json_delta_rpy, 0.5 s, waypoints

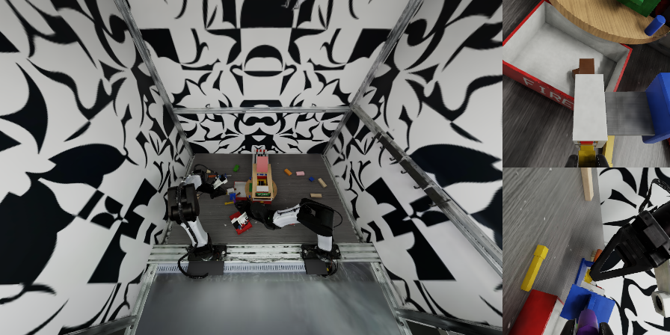R 232 155 106, 51 80 -33, 13 30 94, 14. L 329 244 82, 11 -73 -67, -90 -37 25, 11. Camera -116 79 904, 62 -1 -78, -1 -100 1

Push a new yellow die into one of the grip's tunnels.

{"right": {"position": {"x": -0.3, "y": 0.1, "z": 0.8}, "rotation": {"roll": 0.0, "pitch": -0.2, "yaw": -0.2}, "grip": 0.00}, "left": {"position": {"x": 2.2, "y": -6.6, "z": -2.9}, "rotation": {"roll": -0.5, "pitch": 0.0, "yaw": 0.1}, "grip": 0.00}}
